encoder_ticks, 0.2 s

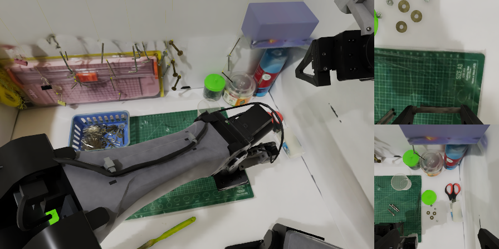R joints -25 76 96 -79 -13 -22, 279 -317 310, 55 0 -84, 0 -100 0, 92. L joints -62 115 85 -42 7 22, 195 -174 53, 4 -32 -95, -100 -8 -2, 54. Camera 50 -14 558, 50 -14 -85, -16 -98 6
1760,2911,3143,1146,1902,1801,92,1343,3358,3019,1572,2129,2301,54

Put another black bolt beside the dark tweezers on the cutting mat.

1760,2911,3143,1146,1902,1801,92,1337,3400,3007,1600,2140,2327,43
